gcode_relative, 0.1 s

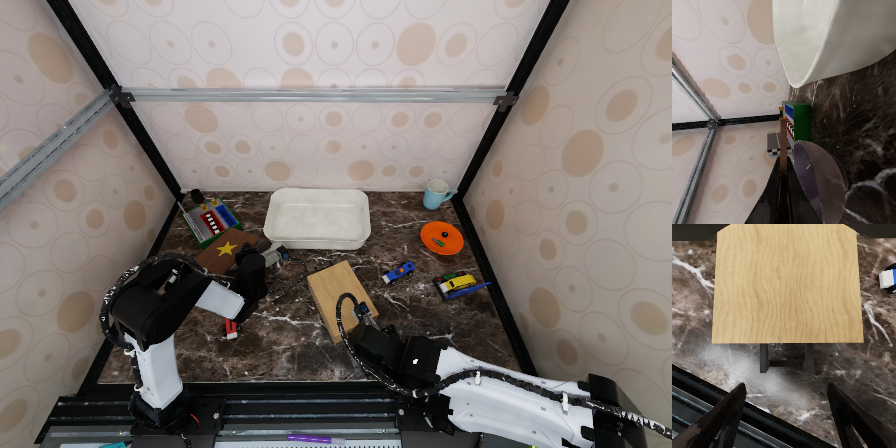R 142 -141 74, 45 21 -87, 43 -90 1, 83. L 428 214 96, 91 37 -17, -16 -7 -98, 5. Camera -58 -53 795, 64 -2 -77, -1 -100 1

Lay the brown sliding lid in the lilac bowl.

T1 G91 G1 X0.0 Y0.0 Z0.0 A0.0 B0.0 C0.0 S84.2
T2 G91 G1 X0.1 Y0.3 Z0.0 A0.0 B0.0 C0.0 S0.0
